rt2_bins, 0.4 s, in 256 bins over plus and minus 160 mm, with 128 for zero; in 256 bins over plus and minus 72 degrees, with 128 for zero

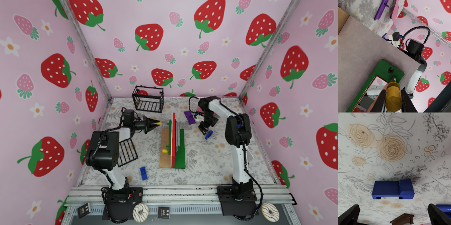R 380 -215 64, -17 -16 -97, 68 -73 0, 91. L 368 127 163, 25 -95 -18, 55 -2 83, 19. Camera -117 65 878, 62 -1 -78, -1 -100 0

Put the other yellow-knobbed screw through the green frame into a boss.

0 128 128 128 128 127 128 1 128 127 128 128 128 128 240
